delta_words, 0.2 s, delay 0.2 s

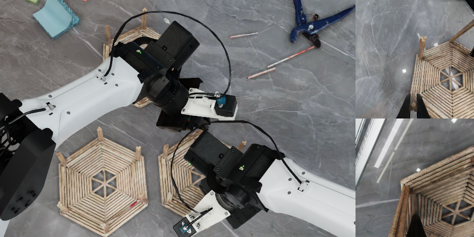R 130 842 140, -5 100 -3, -58 -1 82, 0. L 95 797 289, 62 76 -20, -33 2 -94, 9. Camera 875, 5 94 35, 100 -5 0

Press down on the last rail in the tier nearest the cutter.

R left 5 up 60 away 4 tipaway 3 tipleft 4 L right 0 tipaway 0 close 9
